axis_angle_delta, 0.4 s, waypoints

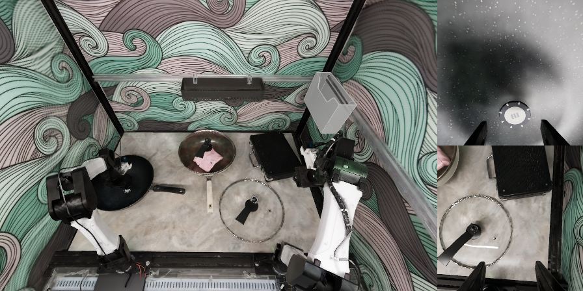R 229 -366 296, 49 4 -87, 7 -100 0, 53. L 330 411 37, 13 -1 -99, -12 -99 -1, 55. Camera -128 -71 880, 65 1 -76, 1 -100 -1

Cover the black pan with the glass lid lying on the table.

right position: 0.0 0.0 0.0; rotation: -0.68 0.68 -0.26 0.1; gripper: 5.4
left position: -3.1 -11.5 11.4; rotation: -0.32 -0.66 -0.68 8.8; gripper: 5.5
